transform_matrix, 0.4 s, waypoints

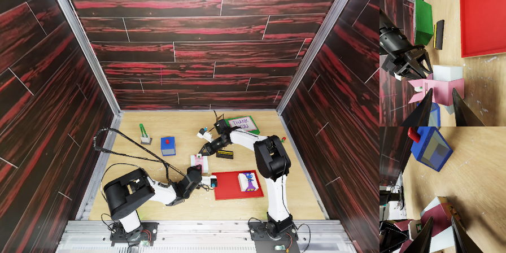R 364 -4 57, -13 77 -63, 64 -42 -64, 36. L 269 7 58, 79 -41 -46, -50 0 -87, 38. Camera -123 50 883, 64 1 -77, 0 -100 -1
right matrix: 0.760 0.638 -0.126 0.364 0.482 -0.423 0.768 -0.004 0.437 -0.644 -0.628 0.057; gripper: 0.036
left matrix: -0.352 -0.501 0.791 0.269 -0.913 -0.003 -0.408 0.007 0.207 -0.865 -0.456 0.058; gripper: 0.038

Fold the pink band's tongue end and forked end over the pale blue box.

right matrix: 0.653 0.752 -0.092 0.355 0.593 -0.432 0.680 -0.002 0.472 -0.498 -0.727 0.035; gripper: 0.035
left matrix: -0.342 -0.543 0.767 0.271 -0.910 -0.012 -0.414 0.008 0.234 -0.840 -0.490 0.061; gripper: 0.039
